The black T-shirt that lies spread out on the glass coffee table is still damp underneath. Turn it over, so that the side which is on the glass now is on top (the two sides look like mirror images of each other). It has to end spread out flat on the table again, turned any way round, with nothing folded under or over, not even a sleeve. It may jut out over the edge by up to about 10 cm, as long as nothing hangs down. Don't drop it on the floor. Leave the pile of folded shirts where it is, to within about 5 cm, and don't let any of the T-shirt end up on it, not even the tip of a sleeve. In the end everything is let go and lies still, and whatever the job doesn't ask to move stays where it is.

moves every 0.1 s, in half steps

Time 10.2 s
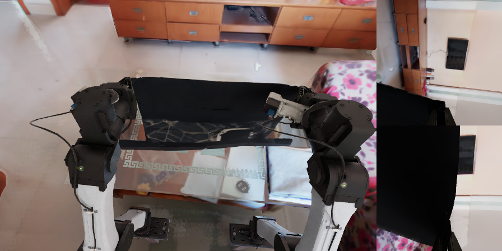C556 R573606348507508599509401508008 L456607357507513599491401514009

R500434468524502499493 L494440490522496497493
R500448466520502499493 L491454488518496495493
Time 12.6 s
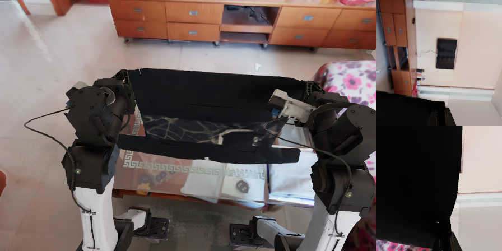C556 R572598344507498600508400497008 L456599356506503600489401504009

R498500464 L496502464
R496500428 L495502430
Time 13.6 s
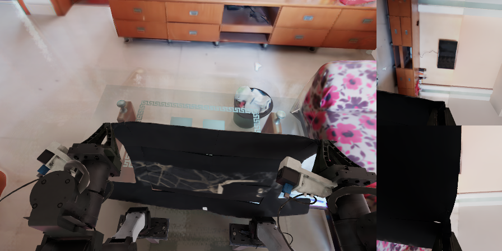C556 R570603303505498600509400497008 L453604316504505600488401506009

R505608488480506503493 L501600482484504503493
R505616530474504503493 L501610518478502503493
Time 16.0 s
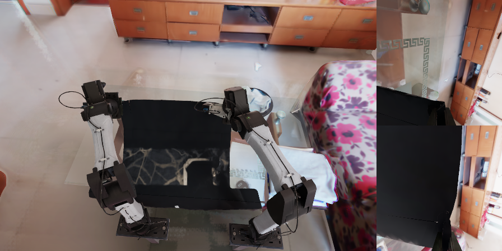C556 R540678392503560580509420560008 L424684401507567574491427567009

R505576608490504504493 L502556614498504500493
R509576610490502504493 L506558614498504500493
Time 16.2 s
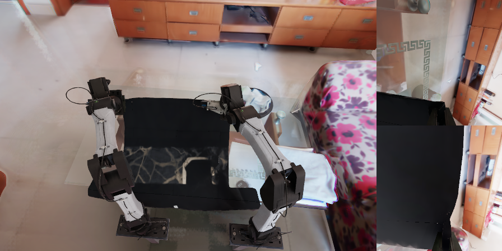C556 R540685401505563578510422562008 L424691409508569572492429570009

R509576610490500506493 L504558614498502500493
R509574610492498506493 L504560612496500500493
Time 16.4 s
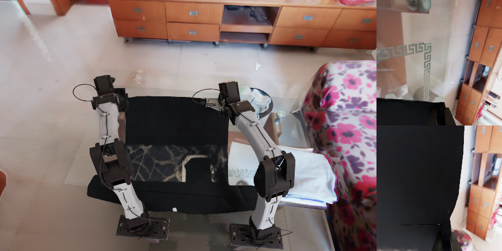C556 R540693409506566575510425565008 L424698418509572569493431572009

R511574610490496508493 L506560614496500500493
R513576609488496509493 L508562614494500500493
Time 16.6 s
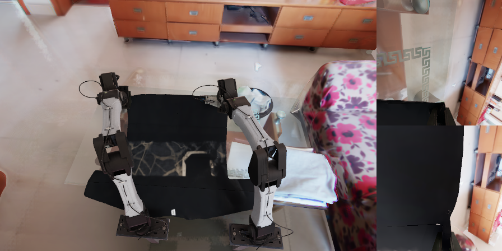C556 R540699418506568573511426567008 L425704427508573567493433574009

R513584607488496507493 L507568610492498500493
R513592603488496507493 L507576606492498500493
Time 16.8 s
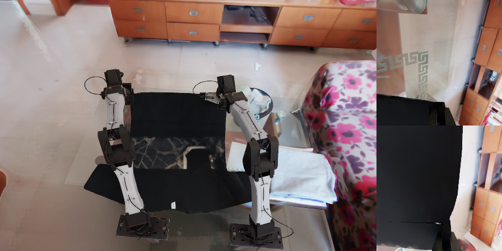C556 R541705427506570571511428569008 L425711436508576565493435576009

R512594589490496506493 L507582594
R512592580494496506493 L506584584
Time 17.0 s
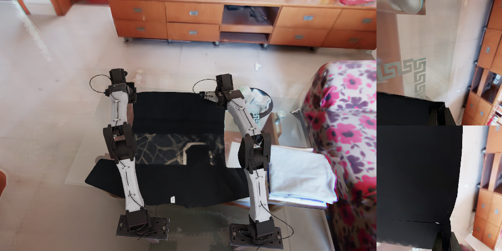C556 R541713435506571570511430570008 L425718443507577564493436577009

R513586563498498506493 L507576568502496500493
R513578555 L507568558504496500493
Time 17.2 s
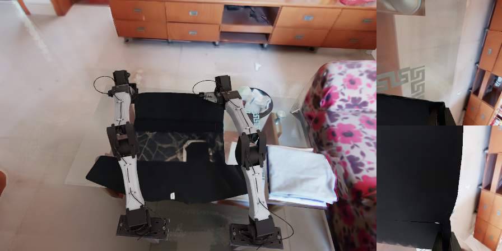C556 R541720440507571570511430570008 L425725448506577564493436577009

R514566545500500504493 L508556546506496500493
R512560537 L506554540506498500493
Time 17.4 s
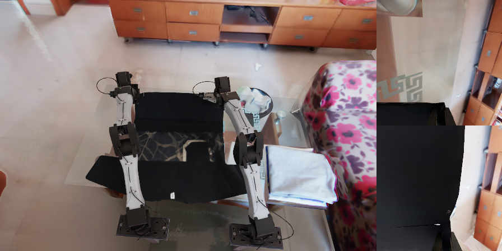C556 R541724443507571570512429570008 L425729452504576565494435576009

R513550527500498504493 L507546528
R513544521500498502493 L507540524504498498493
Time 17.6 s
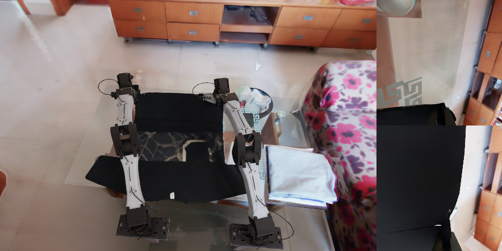C556 R541727445507570571512429569008 L425732453504575566494434575009

R513530515 L509528518
R515524511 L508524510
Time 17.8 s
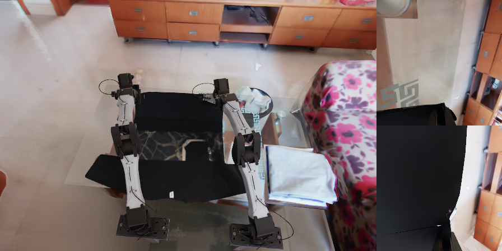C556 R541728446507570571512428569008 L425731455503574568494433574009

R514520507 L508526506
R514522505 L508526504
